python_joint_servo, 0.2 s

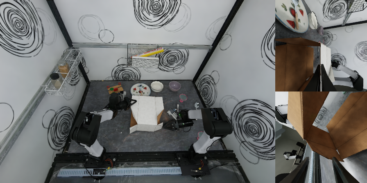R joints 0 99 37 -48 -80 -52, 191 -134 97, -9 98 -18, 53 -11 -84, 58. L joints -16 94 42 29 44 -64, 367 78 158, 45 -85 -27, -1 -30 95, 3. Camera -138 82 884, 64 -3 -77, -2 -100 2
right.servo_j([0.008, 1.731, 0.652, -0.846, -1.390, -0.910])
right.gripper.move(0.058)
left.servo_j([-0.276, 1.637, 0.734, 0.512, 0.764, -1.125])
left.gripper.move(0.003)

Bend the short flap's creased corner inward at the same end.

right.servo_j([0.061, 1.675, 0.608, -0.476, -1.441, -0.554])
right.gripper.move(0.059)
left.servo_j([-0.277, 1.640, 0.731, 0.512, 0.750, -1.135])
left.gripper.move(0.000)
